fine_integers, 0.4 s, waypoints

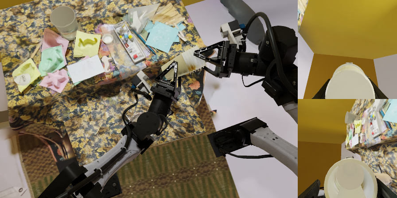R 262 -162 329, 54 80 -26, 1 -31 -95, 84. L 264 -96 300, 72 -66 22, 2 33 94, 56. Camera 68 59 848, 24 -9 -97, -33 -94 0
26158,-16178,32937,-18248,3809,-5395,8423,26412,-9560,30049,11736,7016,4794,5605

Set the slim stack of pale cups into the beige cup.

26534,-16188,32432,-18285,4082,-5341,6716,26409,-9552,30038,11728,7012,4808,5158
